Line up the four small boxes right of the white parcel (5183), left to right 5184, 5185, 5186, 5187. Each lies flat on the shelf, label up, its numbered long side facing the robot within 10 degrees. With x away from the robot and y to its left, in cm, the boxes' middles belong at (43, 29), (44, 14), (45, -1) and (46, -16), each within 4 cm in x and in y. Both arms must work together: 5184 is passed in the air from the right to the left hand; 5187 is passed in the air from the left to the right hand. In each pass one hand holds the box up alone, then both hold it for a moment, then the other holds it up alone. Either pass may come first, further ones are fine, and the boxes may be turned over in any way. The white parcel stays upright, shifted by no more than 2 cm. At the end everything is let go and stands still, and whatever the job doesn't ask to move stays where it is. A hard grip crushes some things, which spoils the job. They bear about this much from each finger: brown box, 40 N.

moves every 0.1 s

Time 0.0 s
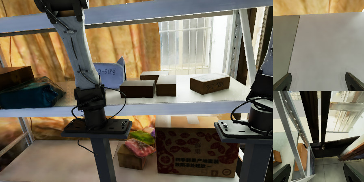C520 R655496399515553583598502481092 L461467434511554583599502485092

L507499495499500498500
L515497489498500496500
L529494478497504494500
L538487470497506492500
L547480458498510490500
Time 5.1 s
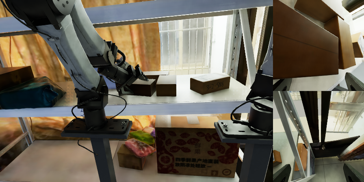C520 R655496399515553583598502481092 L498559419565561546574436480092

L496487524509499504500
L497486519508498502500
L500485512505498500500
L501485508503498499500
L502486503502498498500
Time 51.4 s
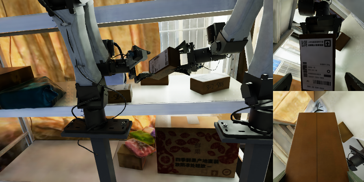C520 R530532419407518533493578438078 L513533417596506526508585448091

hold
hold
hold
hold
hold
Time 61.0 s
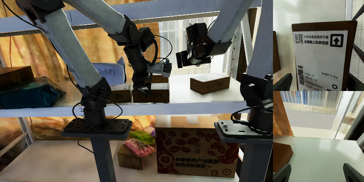C520 R559540444515531594599487489092 L507558411528590534483540410091

R513510491498515477500 L502493502511499497500
R515512488497518472500 L502494499510498496500
R512517484495519468500 L501494494510498495500
R511520481493520465500 L500495491509498494500
R512522482493519467500 L499494490507499494500
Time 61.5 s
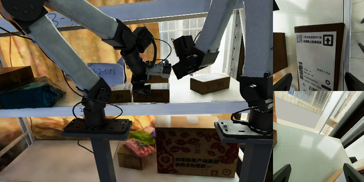C520 R559548440539526588585453476092 L507557408533583545485551416091

R515521485494519471500 L499493491507500495500
R517516489496516478500 L495489489506500495500
R515511493497513484500 L489487486505500496500
R510501497500509491500 L484489485502500498500
R506496500502505496500 L484494486500500500500
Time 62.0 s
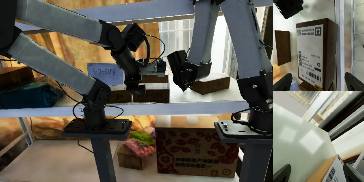C520 R563556436556519580567432469092 L502552402537579549486557419091

R502493502503503499500 L491498491
R501495502 L497500497
R501496502
R501497502
R500497503
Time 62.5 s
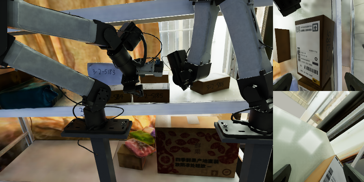C520 R564555436558518580566432468092 L500552401537579549486557419091

R500497502
R500498502
hold
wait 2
R501499498497498497500
R501499496493496495500
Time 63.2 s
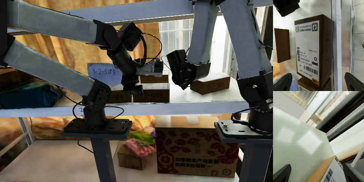C520 R564555436558517580565431468092 L500552401537579549486557419091

R503499491489495492500
R504497486487493491500
R506495482486492490500
R508497479484491489500
R510499477483490489500
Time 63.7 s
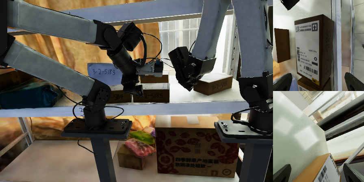C520 R566554431556524579555418485092 L500552401537579549486557419091

R511499475483490489500
R511500475484490490500
R512501475485491491500
R512502476487492492500
R513503476488493493500
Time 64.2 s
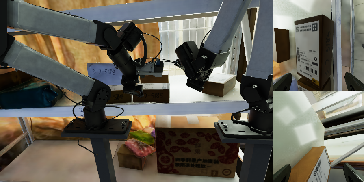C520 R569552423552531580545411505092 L500552401537579549486557419091

R512504479490494494500
R512505480491495495500
R509506486493497497500
R507507489495499499500
R505507494498500501500
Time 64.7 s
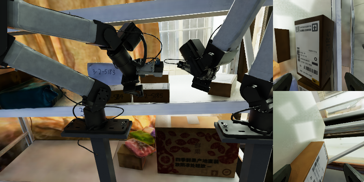C520 R572552418551534579539409514092 L500552401537579549486557419091

R504507497500501502500
R501507501501501503500
R500508504501502504500
R501506503501502503500
R501501503503502504500
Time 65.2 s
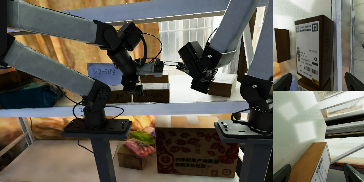C520 R572554419551534579540409514092 L500552401537579549486557419091

R501499501503502504500
R502500500502501503500
R502500500501501503500
R502500500
R502500499
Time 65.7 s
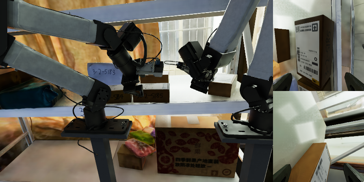C520 R572553419551534579542410512092 L500552401537579549486557419091

hold
hold
hold
hold
hold
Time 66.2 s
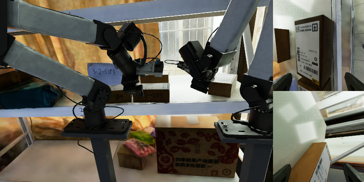C520 R572553419551534579543410512092 L500552401537579549486557419091

hold
hold
hold
R490499500499495503500
R479497501498489506500
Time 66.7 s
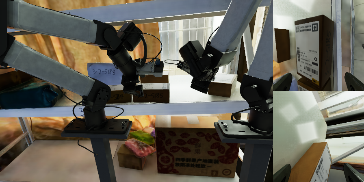C520 R571553419549536579544411514092 L500552401537579549486557419091

R465491499496482511500
R455488496494477513500
R443479489494471517500
R435472483493467519500
R433466473490464521500
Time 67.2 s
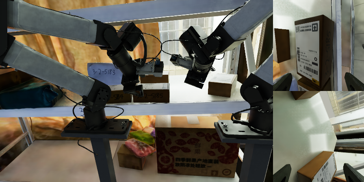C520 R557547412517552584548421539092 L500552401537579549486557419091

R433463465489462521500
R435464455488461521500
R437467447486460520500
R441470438485460518500
R444470432485459518500
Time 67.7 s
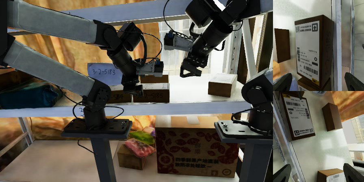C520 R537534392468565569537441572092 L500552401537579549486557419091

R449468427485459518500 L499499500500497499500
R454467424484460517500 L498499501499495498500
R460464421483460517500 L505495503498490496500
R466465419483460515500 L512492504496486494500
R472463418483460515500 L528484505494482491500
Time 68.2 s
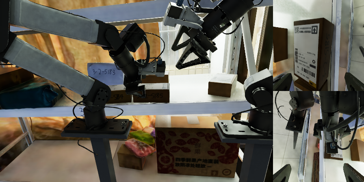C520 R524522366431564534508460591092 L502553400536580549491555417091

R477462416482460514500 L542473508494478487500
R485461417482460513500 L561465510495474483500
R492461419482461513500 L571465510495471482500
R500463427485464512500 L578468510496468481500
R506464434487467511500 L579473511497466480500
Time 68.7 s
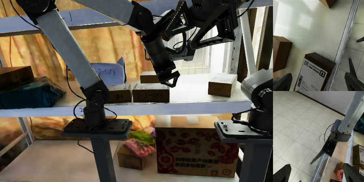C520 R519506334417551479464477590092 L529545400534580550521545413091

R508468449490474510500 L581475513499465478500
R509473461492480509500 L582478514500465477500
R506483475495487506500 L582484514500467477500
R503489484497492503500 L582488514501468477500
R501492491498495502500 L574498514501471480500
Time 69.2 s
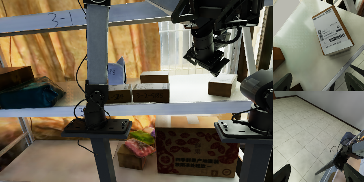C520 R522500324418543461449480584092 L565542403533573560560533427091

R500493493499496502500 L566507514502475484500
R499494494499496502500 L546513513502481490500
R499494495499497502500 L533515512502485493500
R499495495500497501500 L517507510502490496500
R499497497 L510499508503494497500
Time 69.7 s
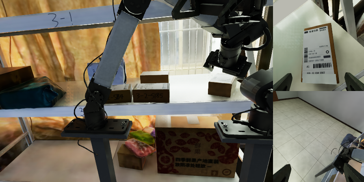C520 R522498322419541458448480583092 L581549406528570566576526440091

R498500498 L504495505503496498500
R498502500 L504494505503497499500
R498503500 L504495504502498499500
R499502500 L504495504
L502498503
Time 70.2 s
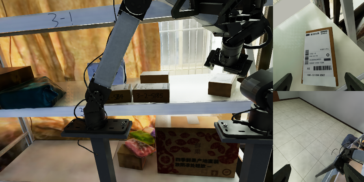C520 R522498322419541458447481582092 L582547406528568567578525442091

L501501502
L500502502
hold
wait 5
L501502498
L501505495499501500500
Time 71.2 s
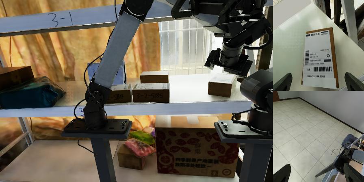C520 R522498322419541458447481582092 L582548407527568568578526443091

L505513498498501501500
L509520500496500502500
L508523502496500502500
L505520503496500502500
L502511502497501501500
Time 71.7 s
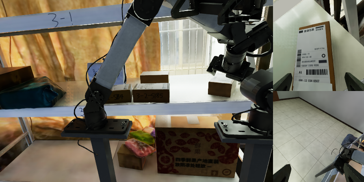C520 R522498322419541458447480582092 L584554407525570567577528442091

L500505504
L495503507
L491503509
L486505508496501500500
L482505507494501500500
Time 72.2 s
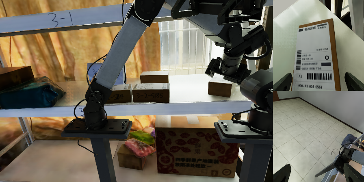C520 R522498322419541458447480582092 L583557409524571566577527442091

L488502506491501495500
L493499505489501490500
L496504506488501490500
L498509506487500491500
L501508504489500492500
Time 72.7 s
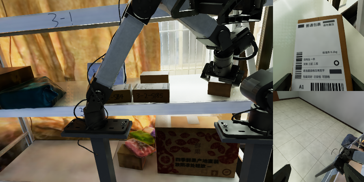C520 R522498322419541458447480582092 L582561413530576558579513441091

L502509502491500493500
L500508499494501496500
L497509497495501498500
L494509497496500500500
L493509498497500500500
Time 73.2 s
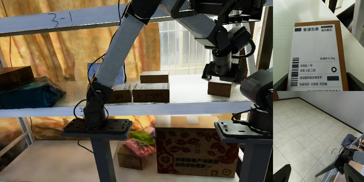C520 R522498322419541458447480582092 L584561413535576555580506440091

L493508498497500501495
L493508499498500501495
L495505499498500500490
L497503499499500500490
L498500500499500500490
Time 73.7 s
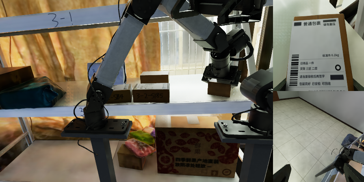C520 R522498322419541458447480582092 L583563413534577553580506440080

L498500500499500500490
L498499500499500500490
L498500500499500500495
L498500500499500500495
L499500500500500500495
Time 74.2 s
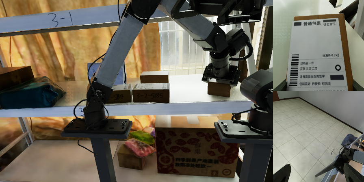C520 R522498322419541458447480582092 L583563413535578553580505440079

L499500500500500500505
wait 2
L498492497502502500500
L497485495504503500500
L495481488505508501500
L496477482507513501500
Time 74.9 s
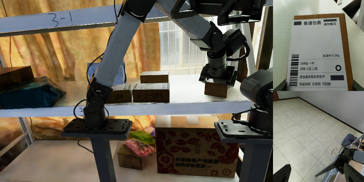C520 R522498322419541458447480582092 L578563412534578552579507439079

L492473472508522501500
L492469462509530500500
L485468459509539499500
L479470462510545498500
L471478468511549499500
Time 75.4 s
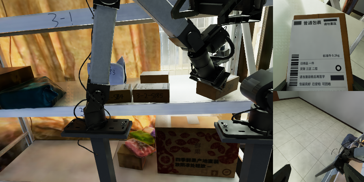C520 R522498322419541458447480582092 L567558398551576540550512414079

L469485471512552499500
L467489484514549499500
L468489491515547498500
L474490507514539498500
L481490519512532499500
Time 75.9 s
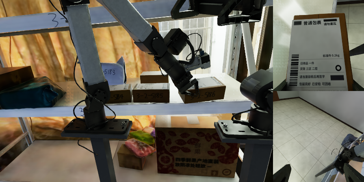C520 R522498322419541458447480582092 L548559398563575520504522403078

L484495520509523500500
L483500515506517500500
L488502507505512499500
L492503503504509498500
L497503500504507499500
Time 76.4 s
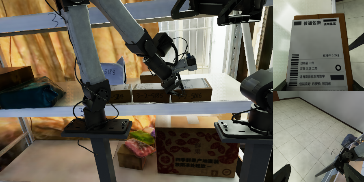C520 R522498322419541458447480582092 L540561404564575514492525403078

L499502501503505500500
L499503501503503501514
L499503502503502501514
L501501502503502501508
L504497503504502500500
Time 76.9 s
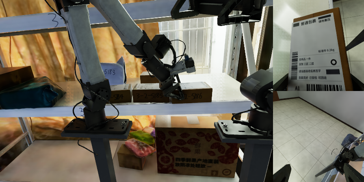C520 R522498322419541458447480582092 L539562403564575513489525404091

L505497504503502499500
L504497503
L504497503
L504497503
L504498502
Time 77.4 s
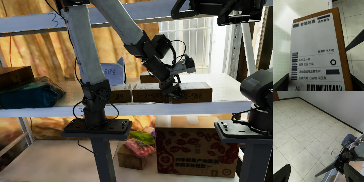C520 R522498322419541458447480582092 L539562403565575513488527405091

L503497502
L503497502
L503497502
L503497502
L502498501
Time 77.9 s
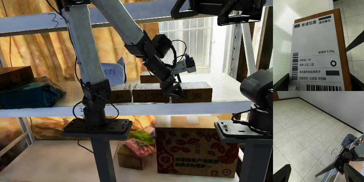C520 R522498322419541458447480582092 L540562404565575513488528405091

hold
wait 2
L503492500501499500500
L507484501
L507481503503499500500
L508480504505500499500
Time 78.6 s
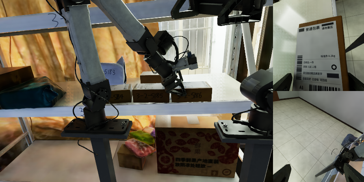C520 R522498322419541458447480582092 L542559405564575515488529405091

L504482507506498499500
L502483510506496499500
L500486502506495499500
L499488494506494498500
L499492487506492498500
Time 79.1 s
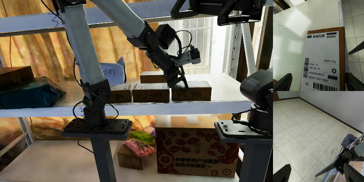C520 R522498322419541458447480582092 L544554407565573522491536407091

L495499484504490498500
L490506485503485500500
L489505489504480500500
L495494492505473497500
L499485495505467495500
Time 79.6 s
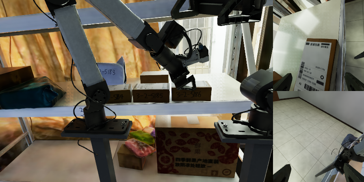C520 R522498322419541458447480582092 L547550399564567538508544411091

L507475503506461494500
L515463511507456492500
L520463521508453491500
L517470526510451492500
L514480531512451491500
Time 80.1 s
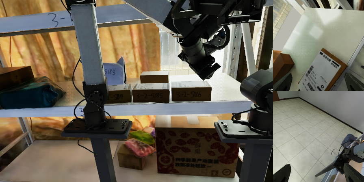C520 R522498322419541458447480582092 L557540402538562568547551428091

L515484531515452489500
L515489533517455488500
L516492534520458486500
L514495535522462485500
L512497536524466484500
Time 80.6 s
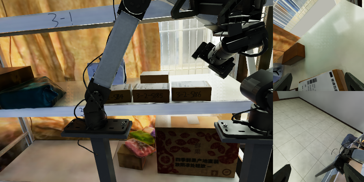C520 R522498322419541458447480582092 L565540413498547588574560470091

L509499540525470483500
L506500543525473483500
L502502544523477484500
L501505545522481483500
L494507551520482479500
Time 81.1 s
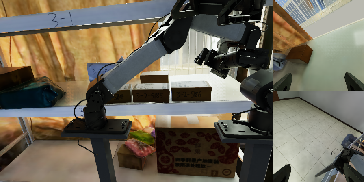C520 R522498322419541458447480582092 L568544429472528592585552510091

L488509556517481476500
L479516552513480474500
L475525546509480472500
L474529531505480471500
L475531519501480470500
